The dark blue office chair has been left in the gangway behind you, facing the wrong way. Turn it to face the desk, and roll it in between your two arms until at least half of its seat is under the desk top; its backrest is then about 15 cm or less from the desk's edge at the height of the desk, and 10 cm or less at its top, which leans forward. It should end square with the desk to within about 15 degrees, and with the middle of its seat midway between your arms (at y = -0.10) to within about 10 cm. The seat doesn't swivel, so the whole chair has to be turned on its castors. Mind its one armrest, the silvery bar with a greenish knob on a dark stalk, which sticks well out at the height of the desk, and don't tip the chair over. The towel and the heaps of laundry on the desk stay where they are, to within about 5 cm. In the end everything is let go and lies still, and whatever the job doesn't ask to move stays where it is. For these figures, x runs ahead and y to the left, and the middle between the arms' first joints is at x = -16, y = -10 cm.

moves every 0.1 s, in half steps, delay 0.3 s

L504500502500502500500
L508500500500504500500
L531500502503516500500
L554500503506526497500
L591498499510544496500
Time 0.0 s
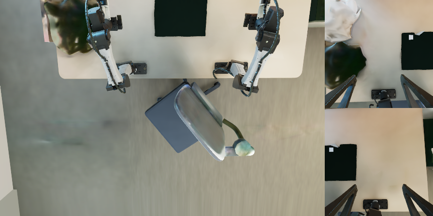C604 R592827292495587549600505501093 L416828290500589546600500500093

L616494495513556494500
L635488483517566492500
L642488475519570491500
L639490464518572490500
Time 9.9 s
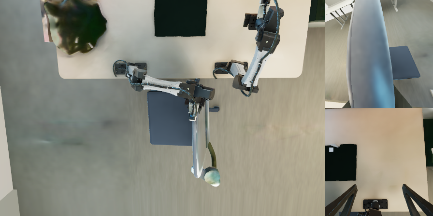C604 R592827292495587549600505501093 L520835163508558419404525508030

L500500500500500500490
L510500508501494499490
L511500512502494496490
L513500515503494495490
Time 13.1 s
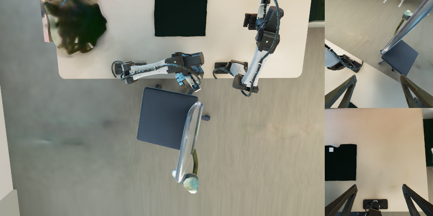C604 R591827292494587549600505504093 L517830216543571444422498437092

R363506497501432516500 L441516650503422524500
R356506489499428517500 L434516648502420523500
R354504478499424520500 L423516642502420523500
R354504469499424520500 L416516637500420521500
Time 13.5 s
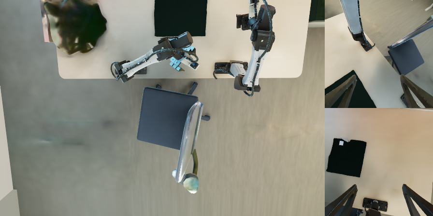C604 R576827293479586546596508528093 L510830238554575463449494414092

R357500454499424520500 L408516631499420520500
R359498444499424523500 L400516625498420518500
R363496432499424523500 L392514616498420518500
R370496424496424522500 L385512609498420515500
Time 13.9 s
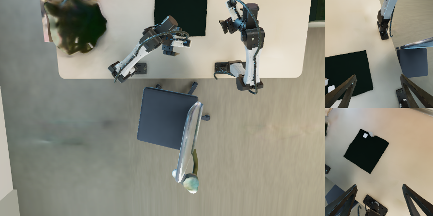C604 R553828289458584533577515562093 L498829259559580487488492401092

R374494411496422522500 L379512598498420515500
R382492402494424524500 L372512591496420514500
R391488391494424527500 L367510579496420514500
R400486383491424526500 L362512570495418512500
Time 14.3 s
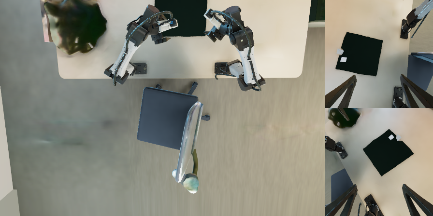C604 R530828276440580509541521589093 L478829279554583513534492406092

R411486373490424528500 L358512558495418512500
R416484368489424526500 L354510547497418511500
R431482360487424528500 L352510533495418510500
R440478355486426526500 L350510524495418510500
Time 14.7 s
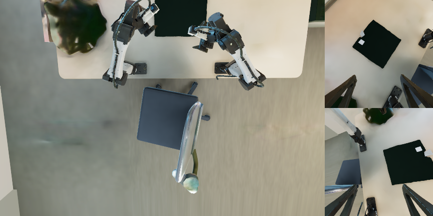C604 R515826261434574485507525597093 L460828288544585530565493425092

R456478352483426526500 L354510511495420510500
R466476348482426527500 L356510501494420508500
R480474346479426527500 L373512490494428508500
R490474345477426526500 L385512485493434507500
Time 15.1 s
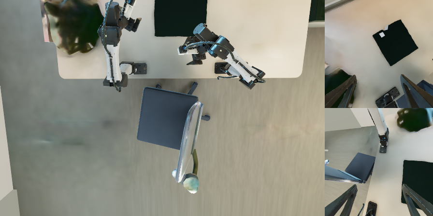C604 R505824238438566457467527590093 L438827292526586544590495457092

R506470345475426526500 L412514485494448505500
R515470344472428523500 L429514486494458505500
R529468350471430521500 L452514492494472505500
R539466355469430520500 L465514497496480504500
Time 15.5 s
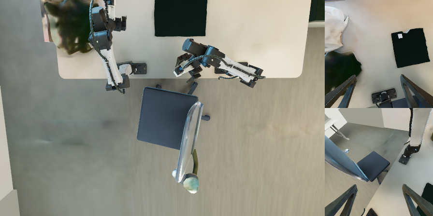C604 R501822214453556432432527568093 L421826290509587548599496489092

R545468374469438517500 L474514501497486505500
R547468388470444514500 L479512503497488505500
R543472416472456511500 L481510503498490504500
R535476437477466507500 L483510505498492504500
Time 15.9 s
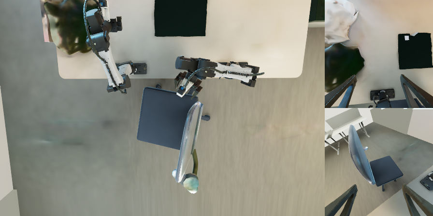C604 R507818188480543412409524533093 L417827289504588548600496498092

R522484462481478503500 L483510505498492504500
R515488475484486501500 L484508506498494504500
R511490485487490498500 L488504508501494504500
R509492489489494497500 L493502507
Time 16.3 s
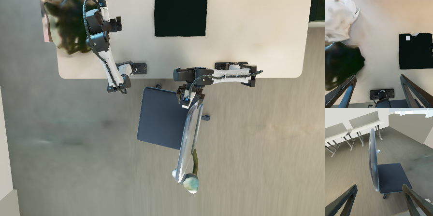C604 R511815179492537407404521517093 L416828288503588547600496500092

R508492490490494495500 L495502507
R509492492490494495500 L498498504
R509492492490494495500
R509492492490494495500
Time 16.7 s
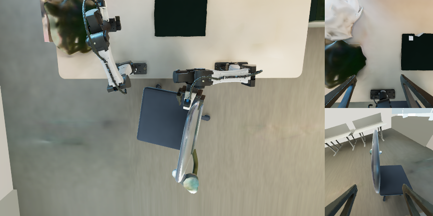C604 R511815178493536407403520515093 L414829289500588547600498503092

R509492492492496494500
R506494495493498495500
R506496497
hold
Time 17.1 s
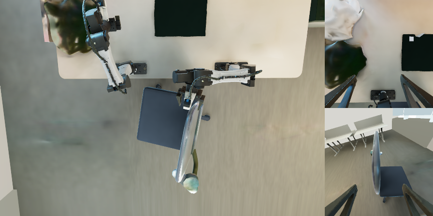C604 R512814178494533406403520513093 L414828289500588547600498503092

hold
hold
hold
hold
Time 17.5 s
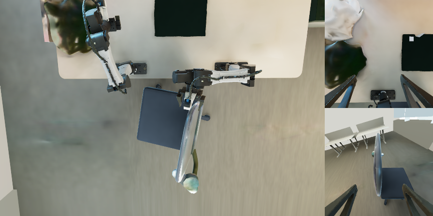C604 R512814177495531405403521512093 L414828289500588547600498503092

hold
hold
hold
R502502496504500502500
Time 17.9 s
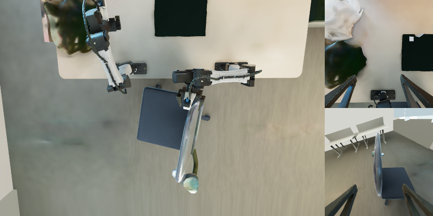C604 R512814177496531405403522512093 L414828289500588547600498503092

R500504492
R502514469514496501500
R498526450521496500500
R492536434530496500500
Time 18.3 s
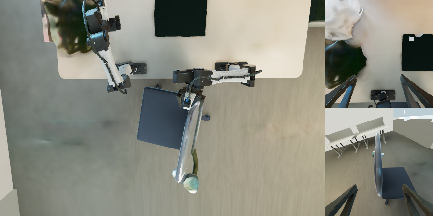C604 R513814176497531405404524511093 L414828289500588547600498503092

R483542430535498500500
R475544431537502502489
R465544432537502502489
R461538444534506505484
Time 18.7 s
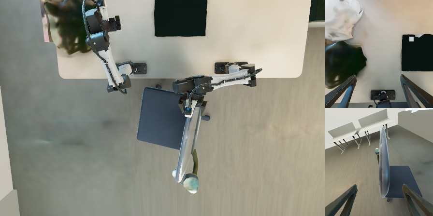C604 R517818166505540408403525506093 L414828289500588547600498503092

R460530455528506507489
R466520474521508508476
R468510486514508509481
R471504494508506509460
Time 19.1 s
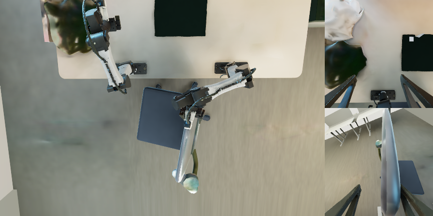C604 R516824155510554417404528507069 L414828289500588547600498503092

R473502494505504509460
R483496493503502506460
R496494493500500503472
R497494494501500501472
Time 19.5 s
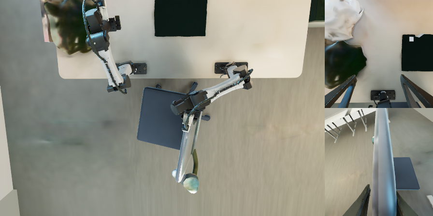C604 R512826154505559419403524511028 L414828289500588547600498503092

R497494494501500501472
R497494494
R497494494
R497494494
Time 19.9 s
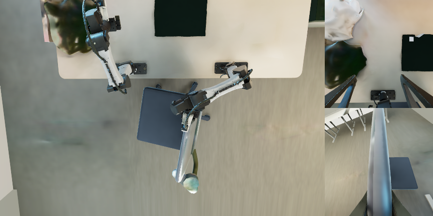C604 R512826154505559420403523511028 L414828289500588547600498503092

R497494494
R497494494
R497494494
R497494494
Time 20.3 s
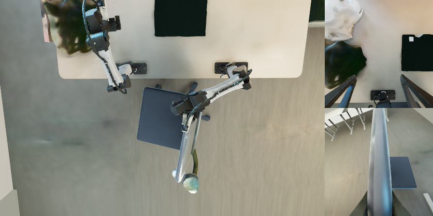C604 R512826154505560421403522511028 L414828289500588547600498503092

R497494494
R497494494
R497494494
R496492496
R495492497496504498490
R490492501496508498490
R487492504496512498490
R480492510496518498490
R475492514496524498490
R466490522496532498490
R460490528496538498490
R454490533496546498490
R445490541497554497490
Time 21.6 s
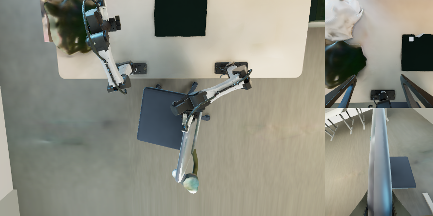C604 R512826154503560420403522512028 L414828289500588547600498503092

R439490549499560496490
R433488554500566494490
R429488561502572493490
R423488569502580493490
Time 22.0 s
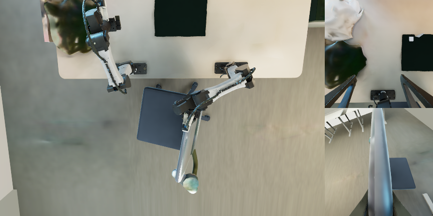C604 R512826154500558418403520515029 L414828289500588547600498503092

R422488578502586493490
R419488586502592493490
R421488595503598492490
R424488601503602492490
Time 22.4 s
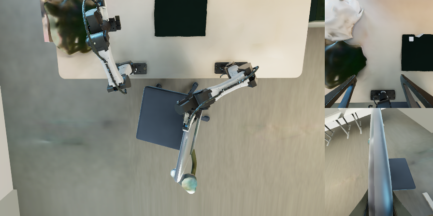C604 R513826155495557418404520520029 L414828289500588547600498503092

R431488605503604492490
R437488610503606495490
R451488614504606496490
R461488615506606497490
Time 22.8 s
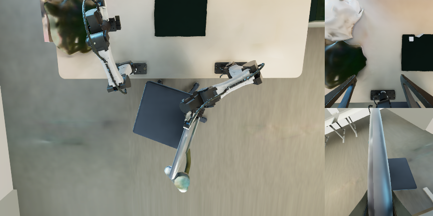C604 R514826158486557419408523532029 L414828289500588547600498503092

R475488616504604499490
R488490615506602500490
R501488612505598503490
R511488608505594503490
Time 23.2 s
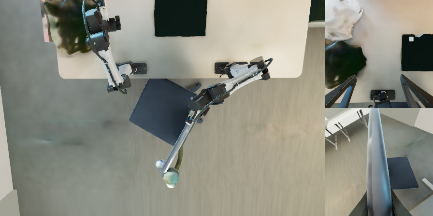C604 R519826163472558423417525549030 L414828289500588547600498503092

R520488606504590504490
R523488603505586506490
R523488603504584507490
R520488603502582509490
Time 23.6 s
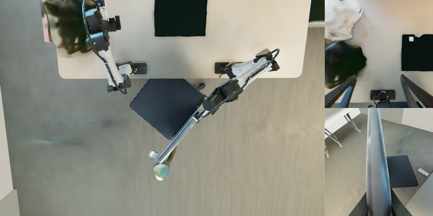C604 R530826169458561432430525566030 L414828289500588547600498503092

R510488607502582511490
R503488611501582513490
R491488616501582513490
R482486621502584514490
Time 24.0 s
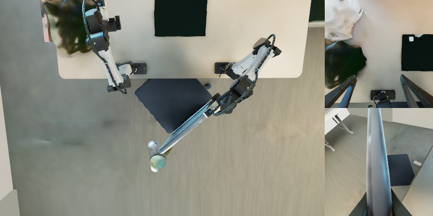C604 R542826173451563439439525575029 L414828289500588547600498503092

R469486624502586514490
R458484629500590518490
R441480631500594521490
R428480632500598524490
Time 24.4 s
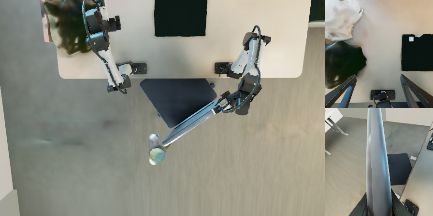C604 R551826178447565446448525581029 L414828289500588547600498503092

R414480631500600527490
R405478631503602530490
R401478632504602531490
R401478635505602533490
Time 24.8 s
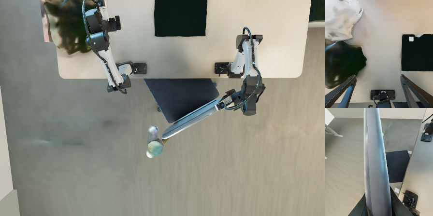C604 R553827181443568454460527588031 L414828289500588547600498503092

R500500500500500500490
R500500500500500500471
R503498500500498503471
R506500497499500501471
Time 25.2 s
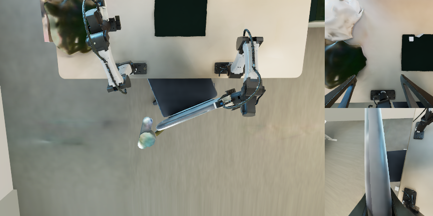C604 R551827183440569460467525591030 L414828289500588547600498503092

R503500497
hold
hold
hold
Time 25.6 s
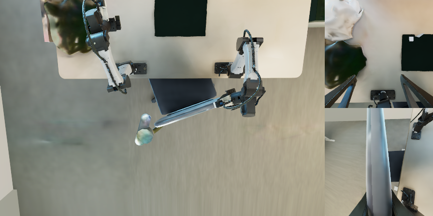C604 R551827183440569460467524591029 L414828289500588547600498503092

hold
R499500499
R496498501497502503490
R493498504497504503490
R487498509497508505490
R482498513497512505490
R473498521497518508490
R464496529497524508490
R458496537497530511490
R449496545496536514490
R442494555496544517490
R434494564498552518490
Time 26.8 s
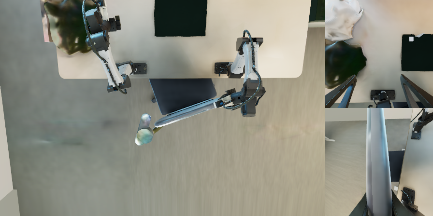C604 R551827183440569460466524591029 L414828289500588547600498503092

R430494571499558520490
R428494578499564523490
R426492585497570524490
R426492594497574524490
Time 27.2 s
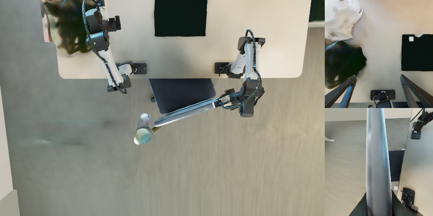C604 R549827183440570461468524592029 L414828289500588547600498503092

R424492601500578524490
R423492606500580524490
R426492612501582526490
R430492617503582524490
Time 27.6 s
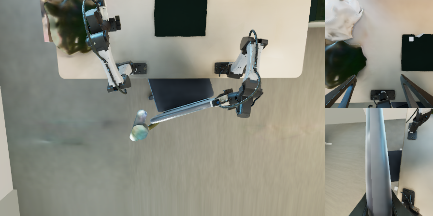C604 R545827185437569466476524594029 L414828289500588547600498503092

R437492616503580524490
R443492613503578524490
R450492609504574523490
R456492604506568524490
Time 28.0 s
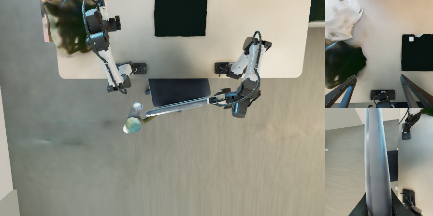C604 R542827188434569472485525596030 L414828289500588547600498503092

R461492597506562524490
R464492592506556522490
R468492572506544522490
R473492554506530522490
